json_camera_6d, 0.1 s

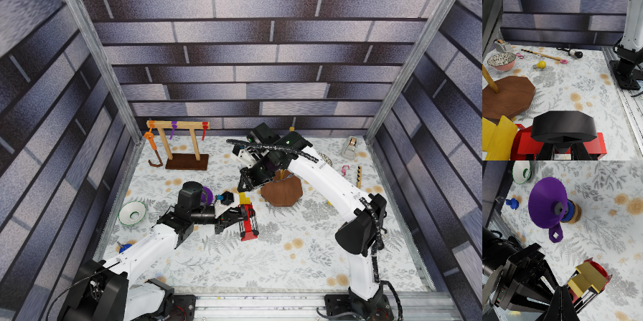R -1 89 767, -57 56 60, 64 -14 75, 2. L 7 173 768, 95 7 29, 13 78 -61, 16. Camera 893, 0 -63 -78
{"right": {"position": [-0.001, 0.089, 0.767], "rotation": [-0.507, -0.816, 0.277, 0.642, -0.143, 0.753], "gripper": 0.002}, "left": {"position": [0.007, 0.173, 0.768], "rotation": [0.274, -0.623, -0.733, 0.129, 0.779, -0.614], "gripper": 0.016}}

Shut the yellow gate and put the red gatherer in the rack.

{"right": {"position": [0.005, 0.093, 0.775], "rotation": [-0.486, -0.832, 0.266, 0.647, -0.139, 0.749], "gripper": 0.001}, "left": {"position": [0.007, 0.173, 0.768], "rotation": [0.274, -0.623, -0.733, 0.129, 0.779, -0.614], "gripper": 0.000}}
